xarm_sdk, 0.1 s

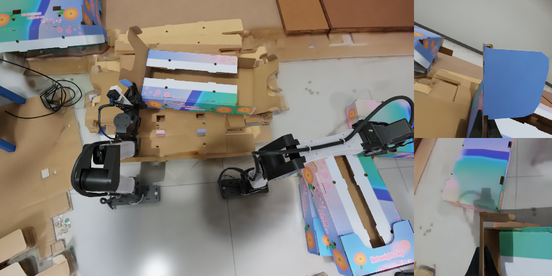R 90 -655 271, 27 -67 -70, -96 -13 -24, 3. L 388 192 232, 98 -7 16, -13 -90 41, 3. Camera -151 -29 1017, 36 -6 -93, -8 -100 3
right.set_servo_cartesian([90.5, -655.3, 271.3, -160.9, -42.5, -95.5])
right.set_gripper_position(28)
left.set_servo_cartesian([388.5, 192.1, 232.0, 68.8, -63.7, 105.0])
left.set_gripper_position(29)

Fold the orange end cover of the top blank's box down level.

right.set_servo_cartesian([79.7, -657.5, 266.7, -153.6, -40.6, -99.7])
right.set_gripper_position(0)
left.set_servo_cartesian([388.5, 192.0, 231.9, 68.8, -63.8, 104.9])
left.set_gripper_position(0)
